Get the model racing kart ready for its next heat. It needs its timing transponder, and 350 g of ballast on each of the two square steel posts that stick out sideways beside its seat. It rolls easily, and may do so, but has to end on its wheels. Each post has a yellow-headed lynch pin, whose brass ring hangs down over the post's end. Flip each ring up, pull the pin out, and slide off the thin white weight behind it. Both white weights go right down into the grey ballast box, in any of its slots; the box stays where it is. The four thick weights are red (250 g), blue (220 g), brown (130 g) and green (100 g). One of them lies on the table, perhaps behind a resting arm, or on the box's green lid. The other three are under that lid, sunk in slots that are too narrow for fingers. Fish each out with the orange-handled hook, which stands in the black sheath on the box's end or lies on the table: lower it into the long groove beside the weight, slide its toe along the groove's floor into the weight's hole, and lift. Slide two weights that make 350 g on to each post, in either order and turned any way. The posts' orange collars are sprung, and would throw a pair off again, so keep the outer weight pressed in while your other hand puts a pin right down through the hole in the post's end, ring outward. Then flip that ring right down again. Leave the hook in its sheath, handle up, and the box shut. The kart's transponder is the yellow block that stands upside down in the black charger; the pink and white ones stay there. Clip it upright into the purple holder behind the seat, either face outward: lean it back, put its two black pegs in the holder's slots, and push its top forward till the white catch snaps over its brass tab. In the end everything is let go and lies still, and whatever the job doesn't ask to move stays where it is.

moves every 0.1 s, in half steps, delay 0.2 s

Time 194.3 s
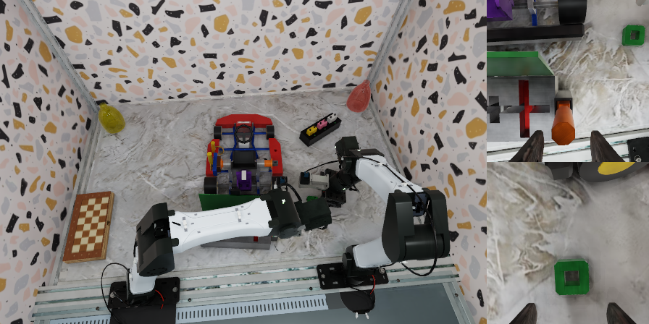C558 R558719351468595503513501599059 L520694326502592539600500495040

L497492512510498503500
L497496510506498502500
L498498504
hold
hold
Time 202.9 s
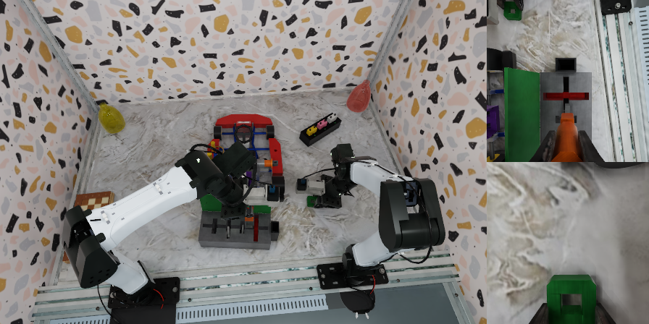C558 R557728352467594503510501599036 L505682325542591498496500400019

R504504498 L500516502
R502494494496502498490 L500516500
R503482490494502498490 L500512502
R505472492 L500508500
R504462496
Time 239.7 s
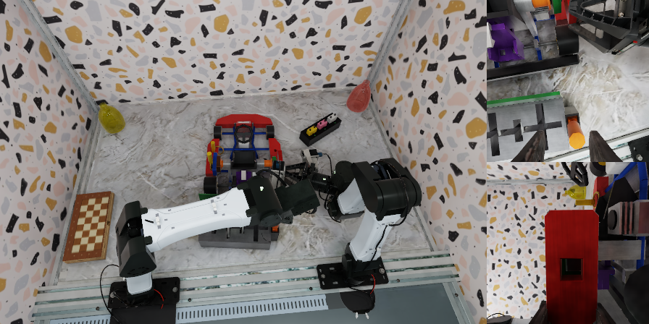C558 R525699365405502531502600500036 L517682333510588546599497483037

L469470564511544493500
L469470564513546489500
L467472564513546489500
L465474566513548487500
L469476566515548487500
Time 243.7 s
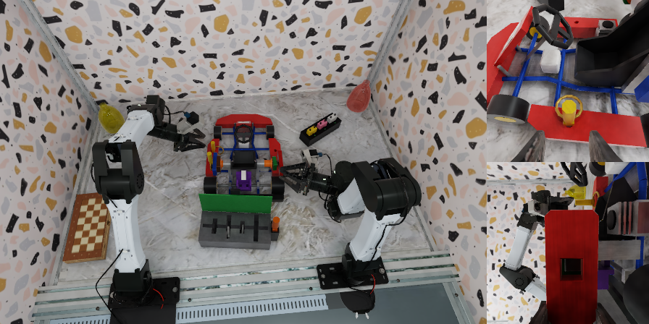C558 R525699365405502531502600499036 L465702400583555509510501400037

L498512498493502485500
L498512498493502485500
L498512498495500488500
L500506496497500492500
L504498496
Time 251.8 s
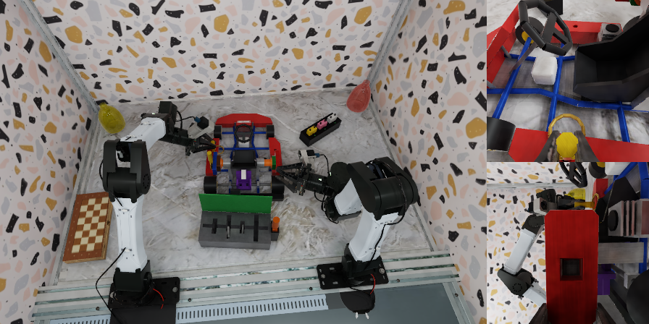C558 R522700366406502534502600500036 L474708401586551508510499400014

R494500494 L500498500500500496490
R496500494 L500496500502502494490
R496500494 L498496498505502490490
R496500494 L500496496505502488490
R496500494 L500496494503502486490
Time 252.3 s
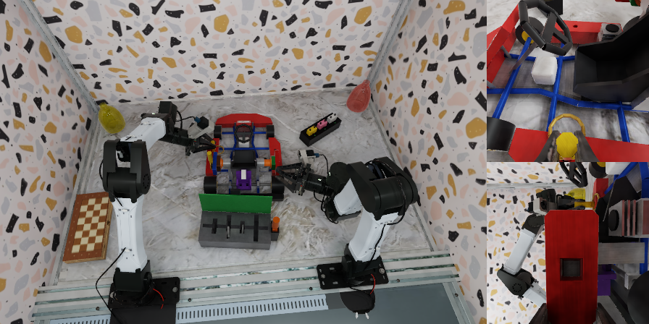C558 R522700366406502534502600500036 L474708401586551508510499400014

R498500496 L500496494503502486490
R498502496 L502488494501502490490
R498502496 L504480494501502492490
R498500496 L504466494499502492490
R498500496 L504456494499502492490
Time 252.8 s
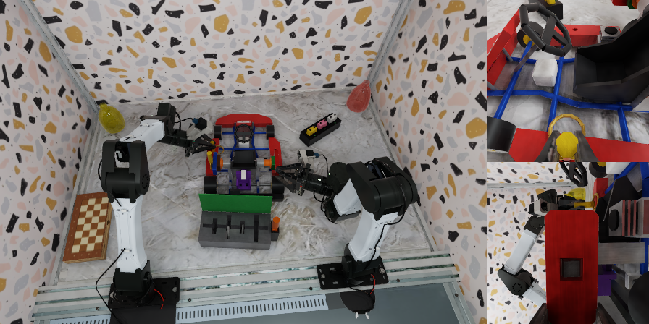C558 R521700366406502533502600500036 L473708400588547509510500400014

R498500496 L504456494499502492490
L504452496500502494490
L504454498500502494490
L506456500502502494490
L504460500502500494490
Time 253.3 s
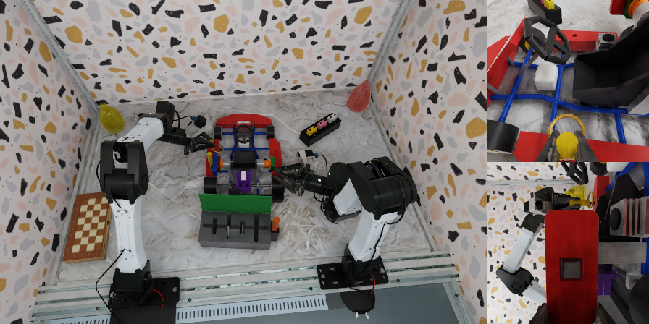C558 R521700365405502532502600500036 L473705400588547508509500400014

L504466502502500494490
L504466504502500494490
L504468506502502494490
L504470506504502494490
L504474506504502494490
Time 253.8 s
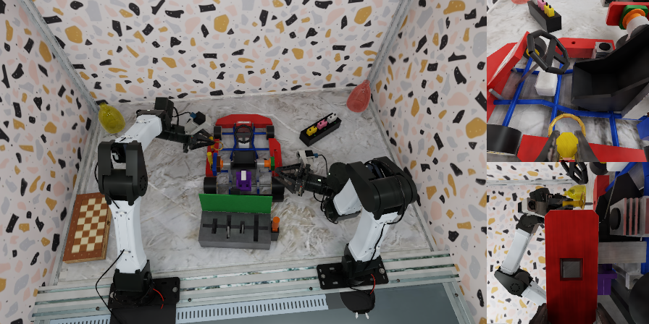C558 R521700365405502532502600500036 L473700399588547508509499400014

L504484504
L504484504
L504484506504500496490
L504484506504500496490
L504486506504500496490
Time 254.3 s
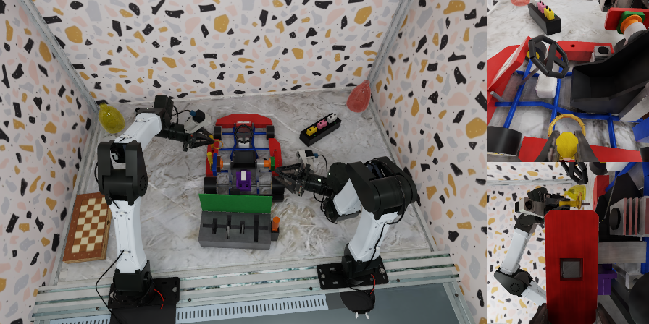C558 R521700365405502532502600500036 L473699399588546508509498400014

L502488504
L502490504
L500494504
L502496504
hold
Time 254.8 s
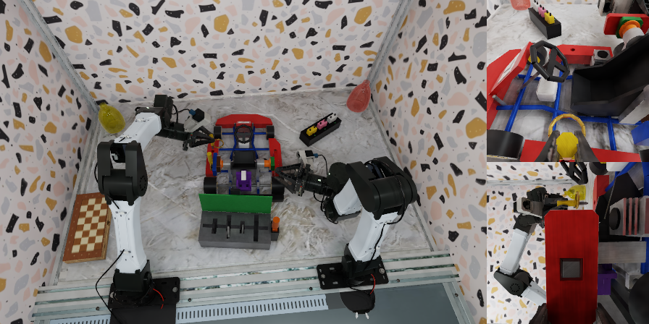C558 R521700365405502532502600499036 L474697399589545508509499400014

hold
hold
hold
hold
L498490498
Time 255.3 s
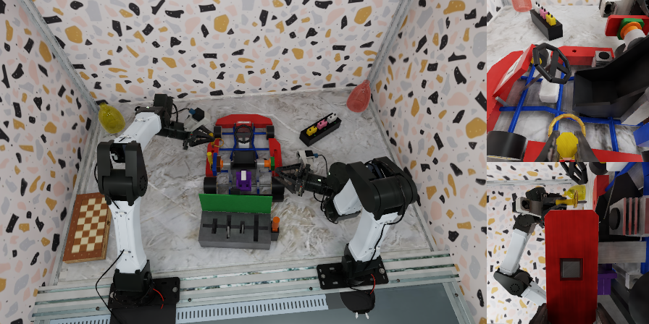C558 R521700365405502532502600499036 L474697400589544508509500400014

L498478498496500502490
L518456495
L541442493494502506490
L545450489492502505490
R498500502500502502490 L557454488491502507490
R496500502 L557464486489500511490
R494500502 L559466490489498513490
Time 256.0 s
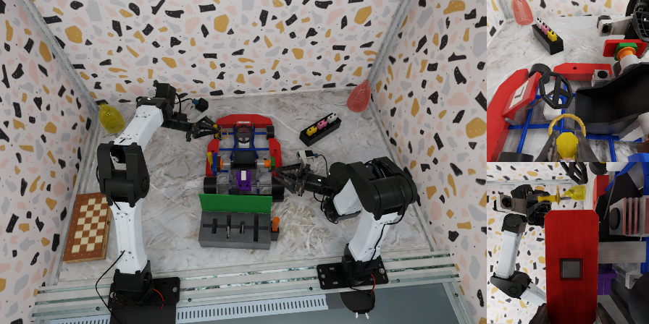C558 R521700365405502532502600499036 L479685401590543508507502400014

R494500502 L538482495491498513490
R492500501 L541484491491496511490
R490500501 L547490489491496513490
R488500501 L557484488493496514490
R492500501 L544486495497496512490
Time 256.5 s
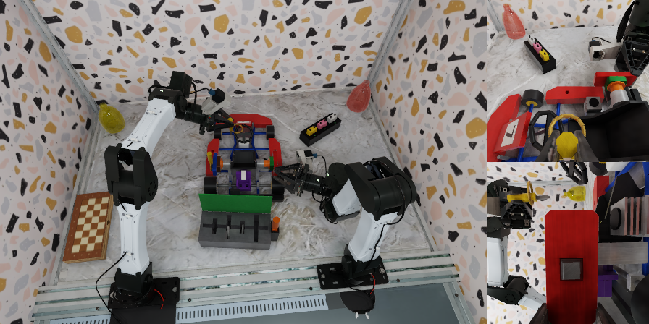C558 R520700365406502533502600499036 L492676398589545504504501400014

R490500501 L549490488497496510490
R488500501 L551498484495494510490
R486500501 L561492482499492510490
R490500501 L545496491501492508490
R490502501 L549506484501494508490
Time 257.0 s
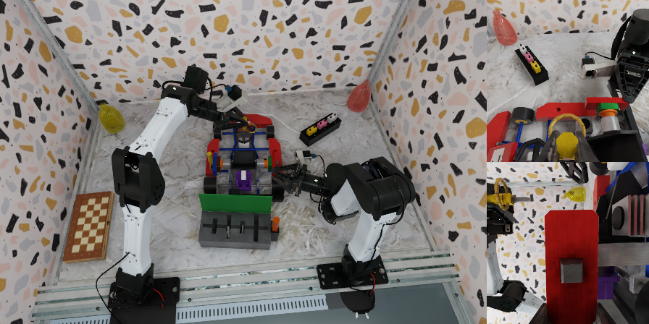C558 R519700365406502533502600499036 L503670394588547502502499400014

R488500501 L552518480499492508490
R486500501 L558524474499492508490
R488500501 L543522489502492506490
R492502501 L547520483504492504490
R494502502 L541526481504492504490
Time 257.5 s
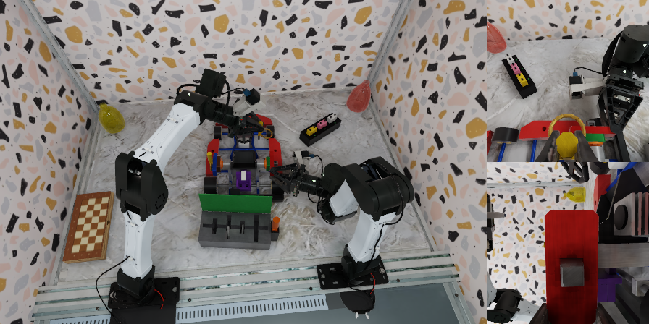C558 R517700365406502534502600499036 L514667387588548500501498400014

R494502502 L540532479504492504490
R494502500 L535526489506492504490
R496500498 L531528494506492502490
R496500494 L520532499506492504490
R498500494 L514536503506492504490
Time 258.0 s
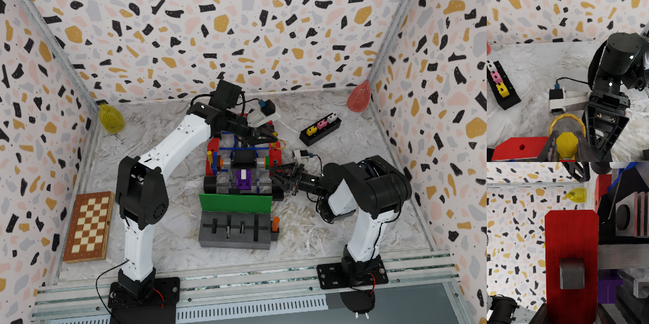C558 R517700366406502534502600499036 L524669377588547497499496400014

R498500494 L510532507506490504490
R498500494 L510530507506492504490
R498500494 L507524511508492505490
R498500496 L505524510508492505490
R498500496 L501530512506492504490
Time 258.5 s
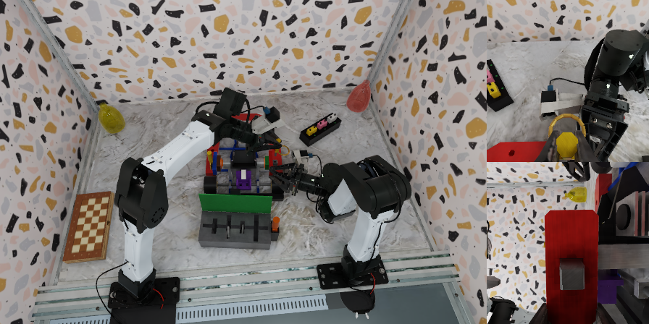C558 R516700366406502534501600499036 L527673375588548498500495400014

R498500496 L499536514504492506490
R498500496 L499532516506492504490
R498500496 L499528516506492504490
R498500496 L499528514506492506490
R498500496 L499522516506492506490
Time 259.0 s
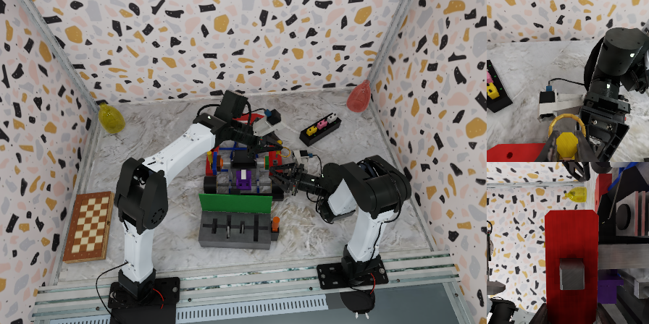C558 R516700366406502534501600499036 L527674374588547498500496400014

R498500496 L499520516506494504490
R498500496 L499518514506494504490
R498500496 L499518512504494504490
R498500496 L499516508502496504490
R498500496 L500510506
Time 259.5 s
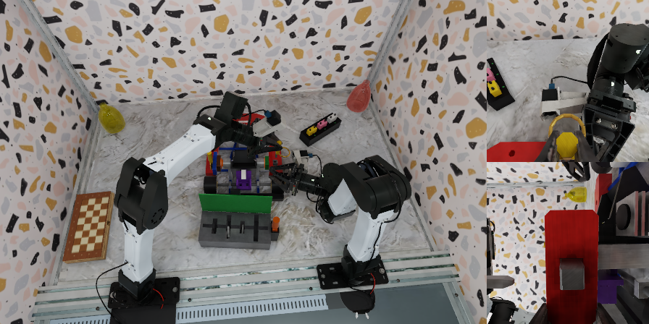C558 R516700366406502534501600499036 L527676375588548500501498400014

R498500496 L502506502
R498500496 L502506500
R498500496 L502504498
R498500496 L502504498
R498500496 L500504500
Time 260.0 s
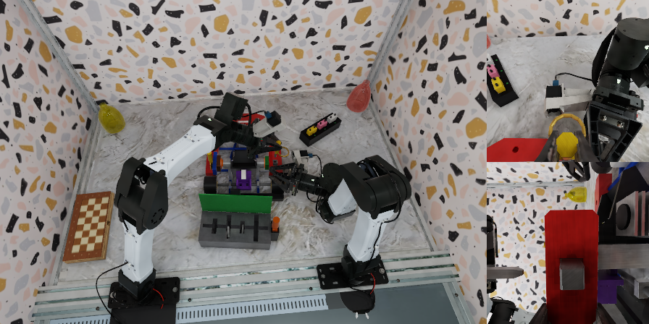C558 R516700366406502534501600499036 L527677376587549502503499400014

R498500496 L500504500
R498500496 L500504500
R498500496 L500504500
R498500496 L500504500
R498500496 L500504500
R498500496 L500504500
R498500496 L500508500
R498500496 L502512500
R498500496 L502518500
R498500496 L500524500
R498500496 L500526500
R498500496 L500526500
R498500496 L502522500
R498500496 L502520502
R498500496 L502516502
R498500496 L502514502
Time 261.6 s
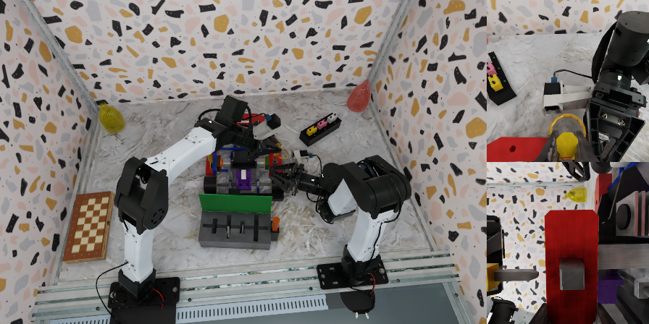C558 R516700366406502534501600499036 L527679376587550502503498400014

R498500496 L502514500
R498500496 L502514500
R498500496 L502514500
R498500496 L502512500
R498500496 L500510500
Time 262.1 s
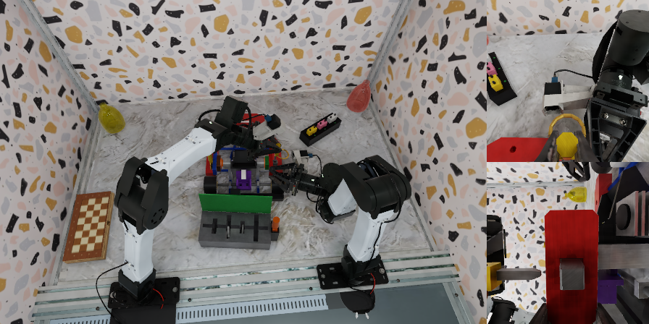C558 R516700366406502534501600499036 L527680376587549502503499400014

R498500496 L500508500
R498500496
R500500496
R498500496
R498500496
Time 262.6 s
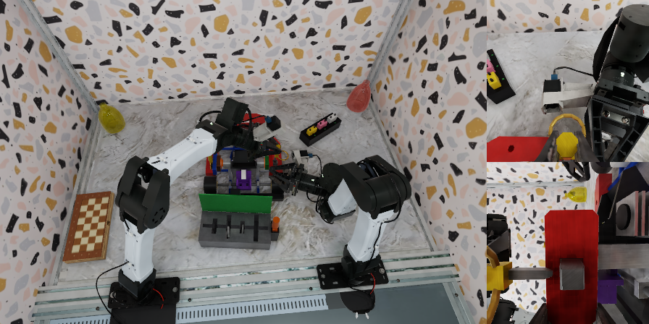C558 R516700366406502534501600499036 L527682376587550502503498400014

R500500496 L500500498
R498500496 L500502498
R498500496 L500506498
R498500496 L498510498
R500500496 L500510498
R498500496 L500510498
R498500496 L500508498
R498500496 L500510498
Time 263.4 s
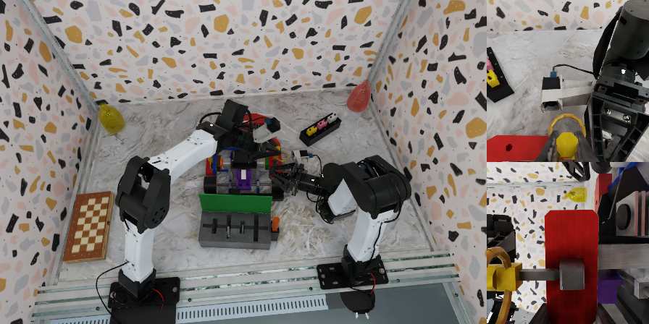C558 R516700366406502534501600499036 L527683376587550502503498400014

R498500496 L500506500
R498500496 L500500500
R498500496
R498500496
R498500496
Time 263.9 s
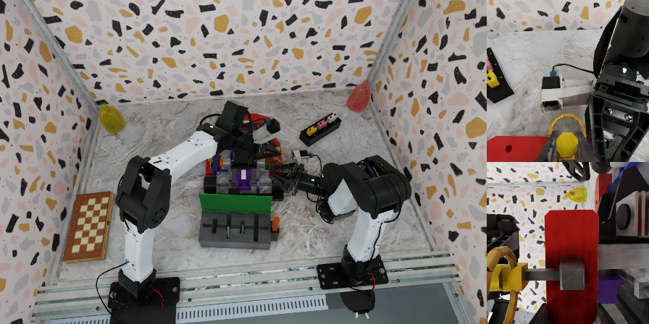C558 R516700366406502534501600499036 L527684376587549502503499400014

R498500496
R498500496
R498500496
hold
R498500496
R498500496
hold
R498500496
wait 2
L498506500
L500512500
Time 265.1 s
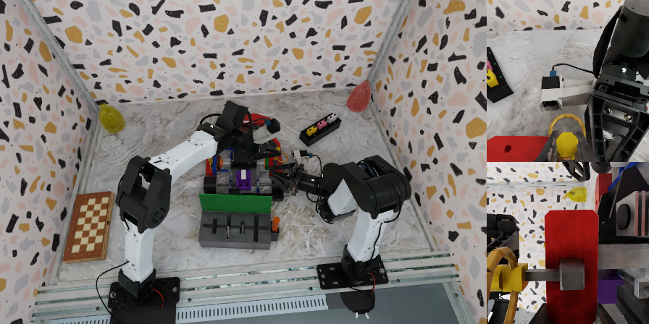C558 R516700366406502534501600499036 L527684376587549501503498400014

L498520500
L498526500
L498530500
L498530500
L498530498
L498528498
L498526498
L498522498
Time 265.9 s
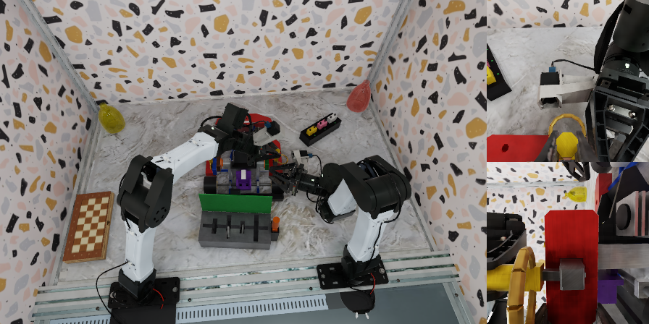C558 R516700366406502534501600499036 L527687376587550501503498400014

L498518498
L498514498
L498514498
L498512498
L498508498
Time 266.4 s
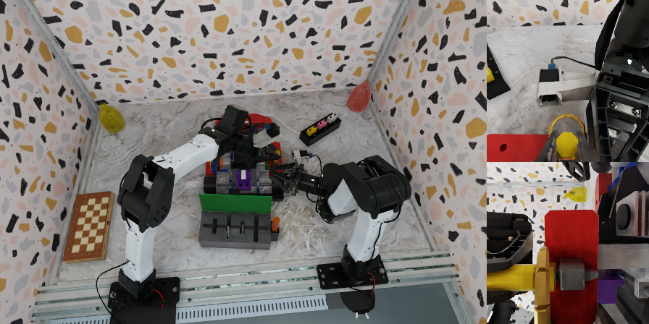C558 R516700366406502534501600499036 L527689375587549501503498400014

L498506498
L498506498
L498506498
L496506498
L498506498
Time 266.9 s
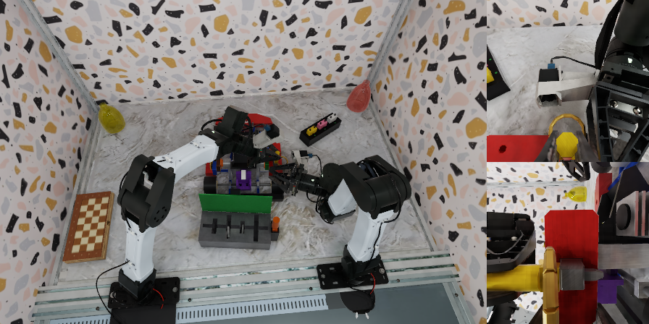C558 R516700365406502534501600499036 L527689375587549501502499400014

L498506498
L496506500
L496506500
L496506500
L498506500
L498506500500498502522
L498506500500498502522
L498502500500498502516
L504482506
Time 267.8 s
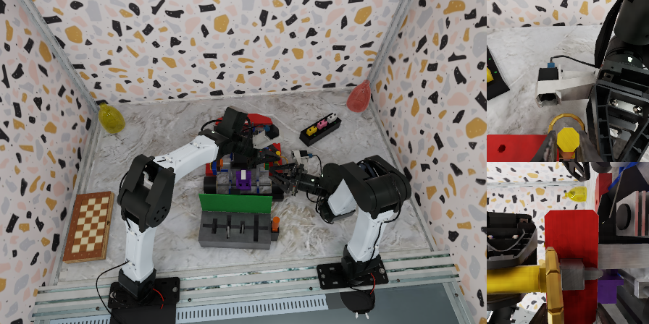C558 R516700365406502534501600499036 L527691375587549501502498400026

L506480506
L506478506504502496500
L498470502
L490462499500502498500
R502500500 L476442498500500500500
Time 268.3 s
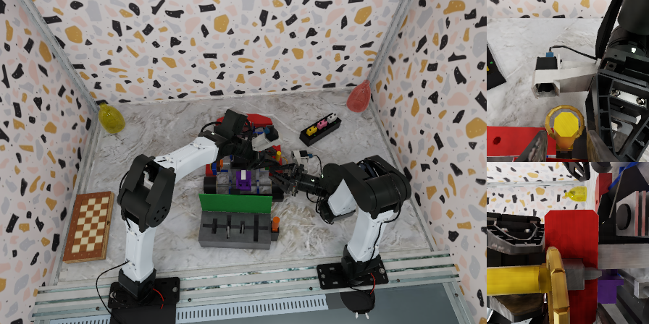C558 R516700365406501533501600499036 L526693375586551501504496400034

L464416501500496498500
R504500500 L459404507504494496500
R506500500 L456406501500484502500
R508500503 L457418491493474510500
R508500503500498500519 L457442481487464515500
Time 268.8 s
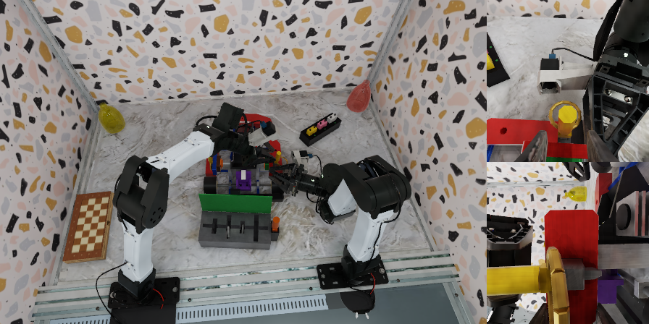C558 R516700365406502533501600499036 L523688375585553501505494400034

R508500503500498500519 L460460477483458519500
R509500509500502500514 L460478473478456522505
R518502525498514500500 L462492473474454524505
R522504534498520500500 L460498473474452524500
R520504534498520500500 L456500471474452526500
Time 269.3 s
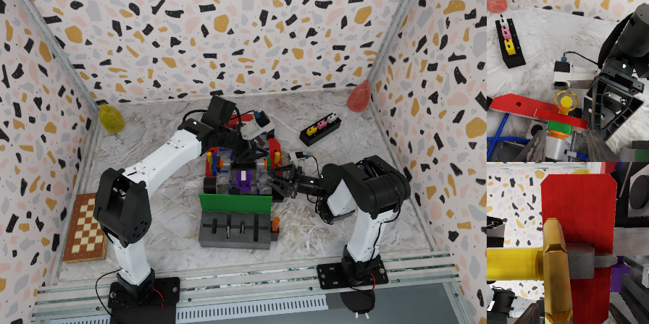C558 R514699361403501524501600501054 L515677373577562514526489404037

R522514526493516491500 L454498471476450524500
R523522516487512485500 L454496471476450524500
R528520504484506479500 L454494471478450524500
R531516494484504475500 L454494471478450524500
R533516488482502471500 L456488473480450525506
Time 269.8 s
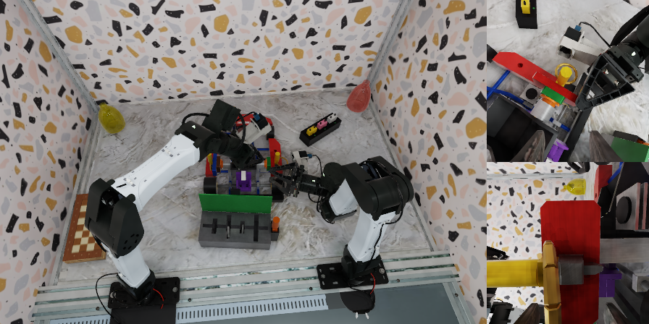C558 R517700364404504529503600499054 L509678368561576522552482417038

R531524482478498468500 L458480473482450523506
R529512484476496472491 L458476473484450521505
R529502486476496476491 L456480471484450521500
R524484500479496484482 L456482469484450521500
R519470513485496491482 L458482471484452521500
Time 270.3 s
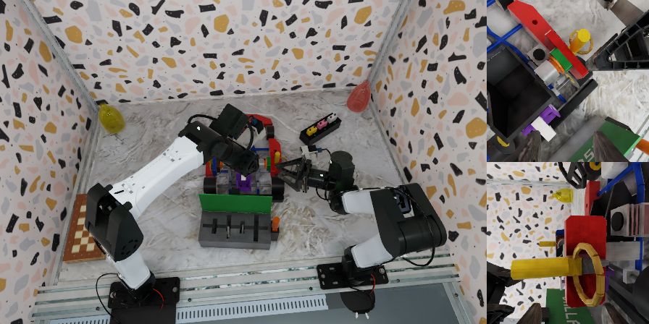C558 R523696365407517533517598499048 L504680362541588523575482436045

R513476513486496495482 L464486477489460517500
R506492527488496497482 L464492475487460519500
R499508540490494497484 L464504471482458523500
R500538532490494497488 L466506467480454527505
R503558514490496497495 L466510465478452528505
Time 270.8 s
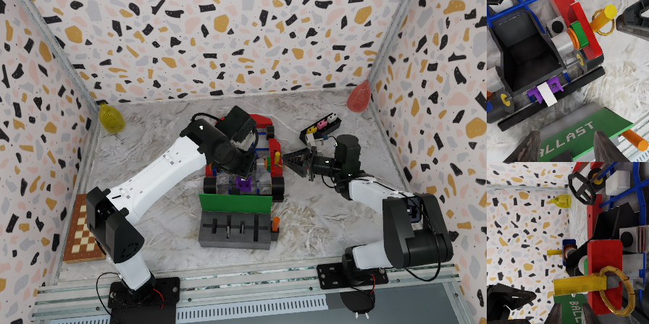C558 R526689372408521533522598498014 L498678356526594523589486457045

R502566494492498499500 L464514465478452528500
R501566488 L462514465480454529500
R495562486 L466510469482458527500
R491552487496498500500 L470508474486464523500
R481534489 L475506480491472519500
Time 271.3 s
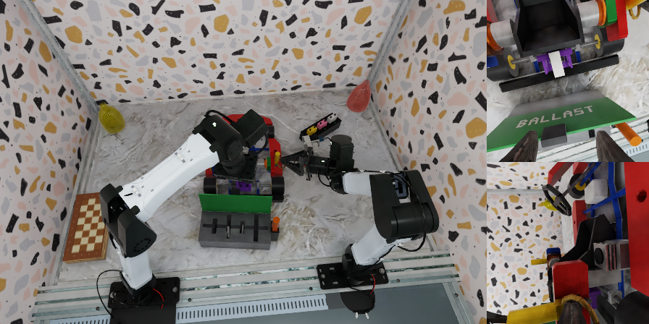C558 R526700376408524532523597494002 L495678350509598515598494480049

R477520490 L475506484493480518500
R473514488494498500500 L480504493495486514500
R475514488490498499500 L484504497499490512500
R485516491488500499500 L486504501499492510500
R489518489488500499500 L486504501501494508500
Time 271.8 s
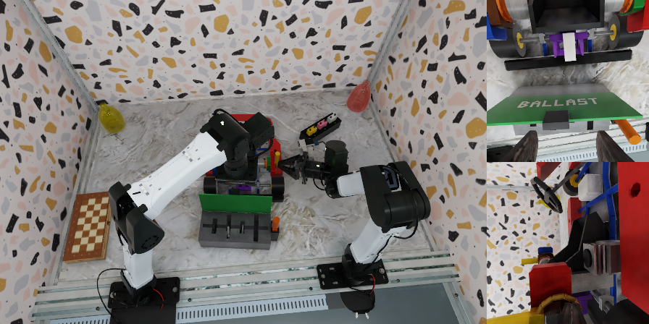C558 R523704376408522532523597497002 L493679347502599510600499493049

R503520484486498499500 L488504501501496508500
R518522479484496497500 L490504501502498506500
R543518485481502491505 L492504501
R563512493479506486505 L496504500
R558504506480514476506 L498504500
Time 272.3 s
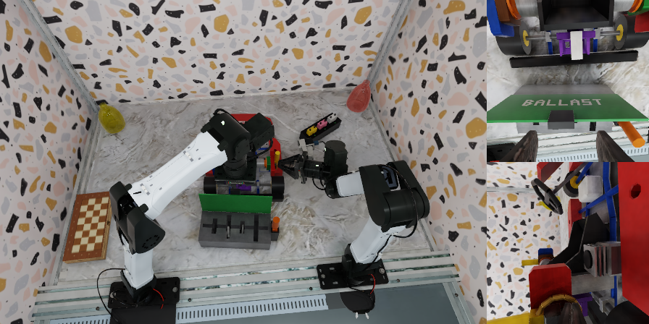C558 R523704376408522533522597497002 L492679347499599510600501495049

R541496517482516467505 L500504500
R529504520481520460506 L500504498
R528516522475526454505 L500504498
R531524520471528452506
R532522522472530450500
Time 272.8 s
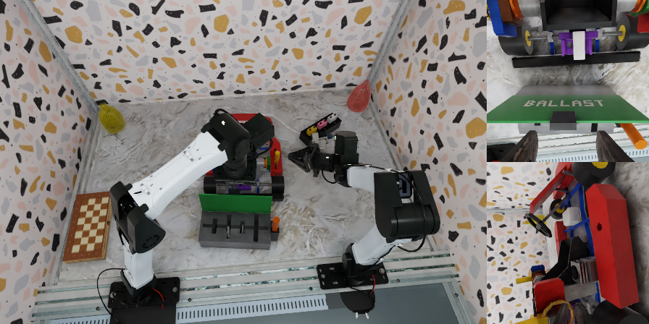C558 R534703382416535541534593489007 L492679347498599511600502495049

R536518523474532450506
R538516523476532450500
R541518521474532448506
R543520521472534448500
R545528519470534448506
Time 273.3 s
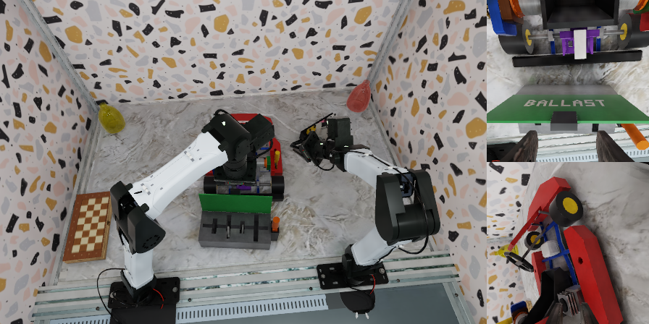C558 R538702392437559551554580474016 L492679347497599510600503495049

R547532515468536450500
R549532512468538450505
R551528512468538448500
R553524510470538448506
R556522508470538448500
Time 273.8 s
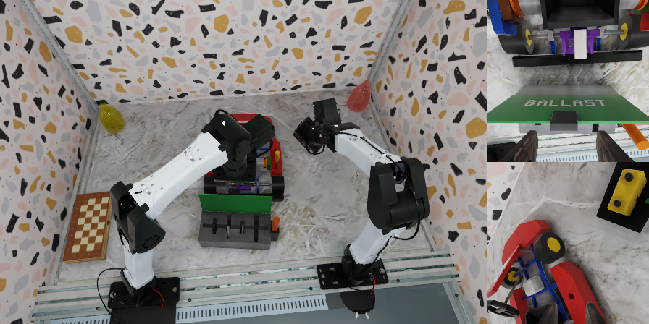C558 R543701403468577555568559456025 L491679347497599510600503495049

R558522502470538448505
R560520500470538446500
R562520497470538446505
R563518495470538446500
R556516478473530456500
